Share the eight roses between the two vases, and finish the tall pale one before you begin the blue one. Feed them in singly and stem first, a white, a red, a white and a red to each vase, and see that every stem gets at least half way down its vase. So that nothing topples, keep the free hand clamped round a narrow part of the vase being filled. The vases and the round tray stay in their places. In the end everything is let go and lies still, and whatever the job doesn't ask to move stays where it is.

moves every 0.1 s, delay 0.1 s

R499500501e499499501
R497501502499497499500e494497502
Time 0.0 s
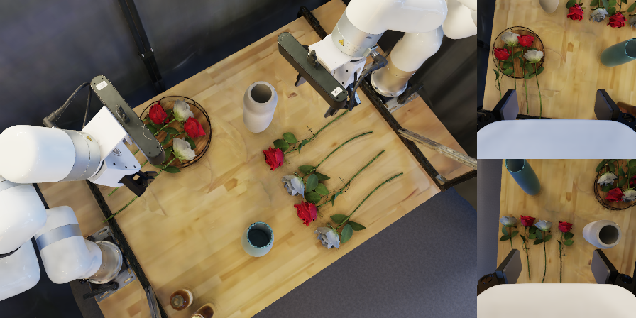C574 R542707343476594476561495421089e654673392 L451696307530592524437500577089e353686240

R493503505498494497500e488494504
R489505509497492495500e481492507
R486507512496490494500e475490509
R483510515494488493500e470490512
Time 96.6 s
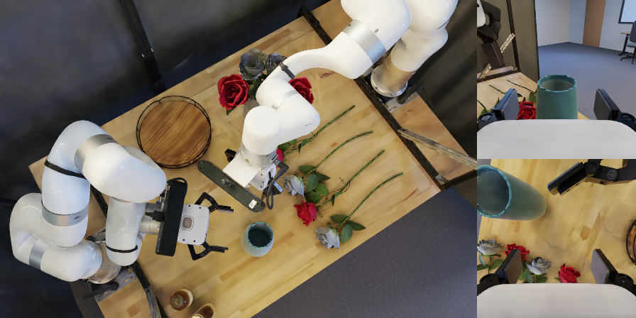C574 R513760304495598480577491436088e596678386 L499757278599503487513500599088e428690310

R589545470507502495500e521495490
R587543480507502497500e521495492
R585540489507502498500e521495494
R580536496506502498500e519495496
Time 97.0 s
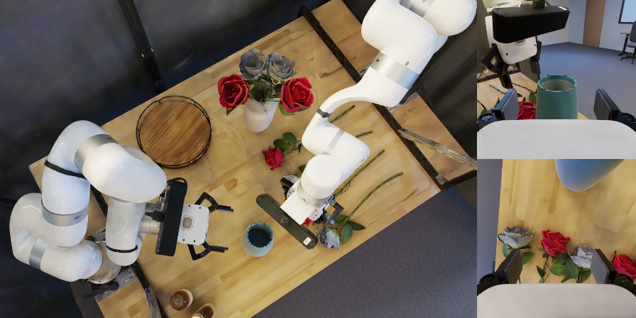C574 R552780292500600491572494431088e605675381 L499757278599503487513500599088e428690310

R572532501506501499500e517496497
R563527506505500500500e515497498
R554522508504500500500e513497499
R542518509504501500500e510498500
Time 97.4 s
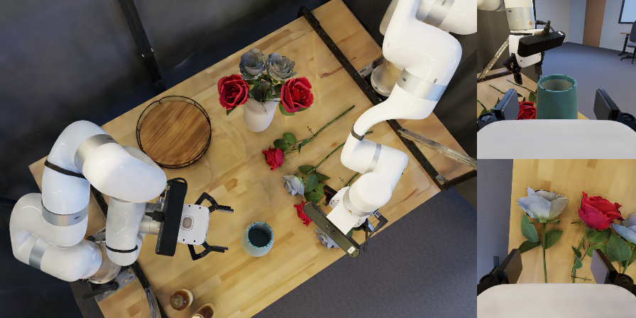C574 R576790293500600497570498429088e611674380 L499757278599503487513500599088e428690310

R529513507e507499499
R517507505e504499500
R506502503e502499501
hold
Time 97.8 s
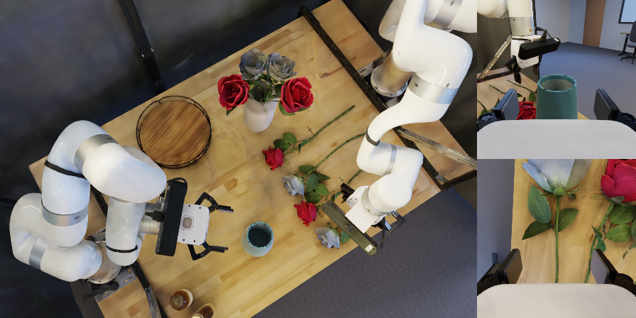C574 R587795296500600500570500428088e614673380 L499757278599503487513500599088e428690310

hold
hold
hold
R500504499500500500460 L505503499
R500508500500500500460 L510506499
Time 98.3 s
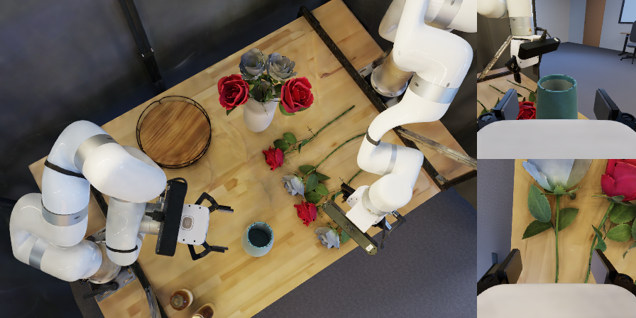C574 R587795295500600499570500428080e614674380 L500758278599503487513500599088e428692311

R500510501501500500460 L512506497e497513514
R500510501501500500467 L513507497e493515517
R500507500500500500479 L509503497
R500507501500500500489 L509503497
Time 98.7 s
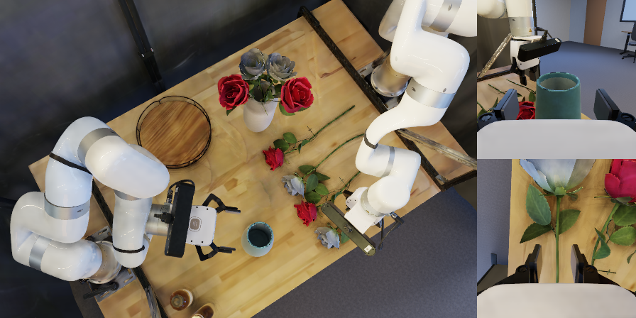C574 R587799295500600500570500428031e613675378 L504760277599503487513500599088e427697316

R500509501 L511506499e494514513
R500511501 L512506497e492518517
R501510501 L511504498
R500509501 L510504496
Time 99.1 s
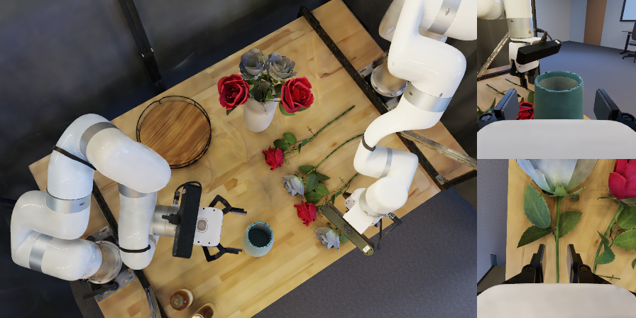C574 R587802295500600500570500428028e612675377 L509763277599503487513500599088e427702320

R500508501 L510505498
R500507501 L509505498e493516512
R501506501 L508504499e489517515
R500506500 L507502499
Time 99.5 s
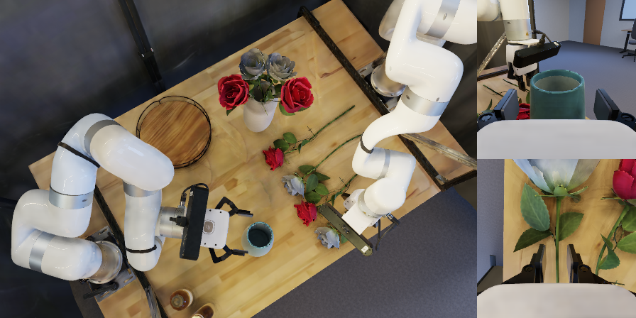C574 R587805296500600500570500428028e611676375 L512765276599504487513499599088e427706322

R500505500 L505502498
R500504501 L505503498
R500504500 L505503498e493512508
R500504500 L505502499e490513510
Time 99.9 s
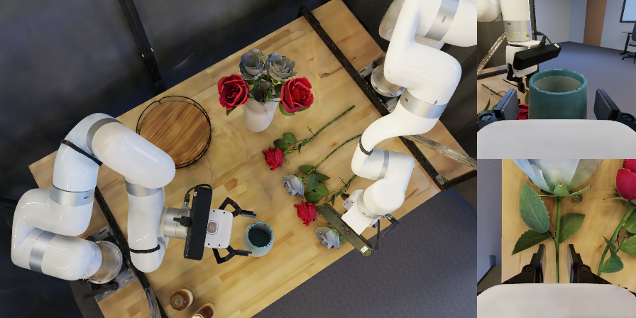C574 R587806296500600500570500428028e611677374 L514766275599504486514499599088e426710325

R500504501 L504501500
R500503500 L504501498
R500503500 L503502499
R500503500 L503502499e494509505
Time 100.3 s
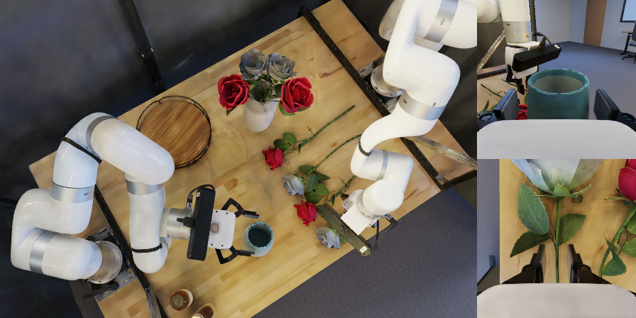C574 R587808296500600500570500428028e610677374 L516767275599503487513500599088e425714327

R500502500 L503502499e492510507
R500502501 L503500499
R500502500 L503500499
R500503501 L502501500
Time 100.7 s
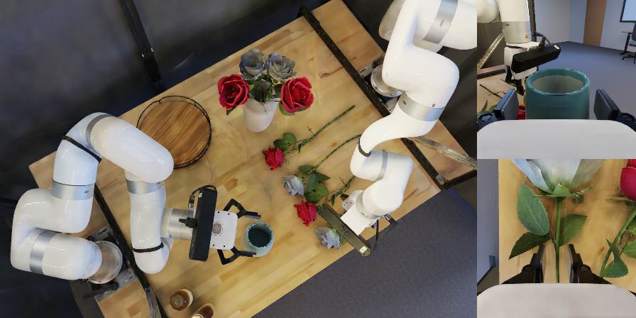C574 R587808296500600500570500428028e610678373 L517767275599503487513500599088e424716328

R500503500 L502502499
R500502500 L503502498e495508504
R500502500 L503502499e494509505
R500502500 L502500500
